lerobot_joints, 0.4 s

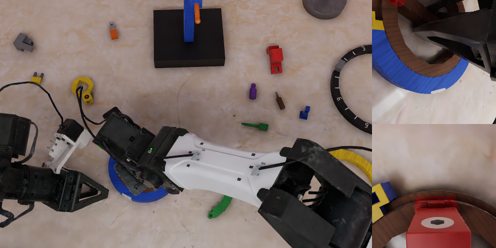R joints 60 123 82 -30 7 20, 253 82 14, 27 21 -94, 62 -79 0, 19. L joints -7 77 28 -28 48 9, 191 160 58, 6 -75 -66, -37 -63 68, 30. Camera -6 -1 845, 39 0 -92, 0 -100 0
{"right_j1.pos": 60.1, "right_j2.pos": 123.1, "right_j3.pos": 82.0, "right_j4.pos": -30.4, "right_j5.pos": 6.9, "right_j6.pos": 19.9, "right_grip.pos": 20, "left_j1.pos": -6.9, "left_j2.pos": 77.3, "left_j3.pos": 27.8, "left_j4.pos": -28.5, "left_j5.pos": 47.6, "left_j6.pos": 8.9, "left_grip.pos": 32}

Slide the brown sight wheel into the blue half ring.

{"right_j1.pos": 60.1, "right_j2.pos": 122.0, "right_j3.pos": 81.6, "right_j4.pos": -31.3, "right_j5.pos": 6.5, "right_j6.pos": 19.8, "right_grip.pos": 28, "left_j1.pos": -6.9, "left_j2.pos": 77.3, "left_j3.pos": 27.8, "left_j4.pos": -28.5, "left_j5.pos": 47.6, "left_j6.pos": 8.9, "left_grip.pos": 32}
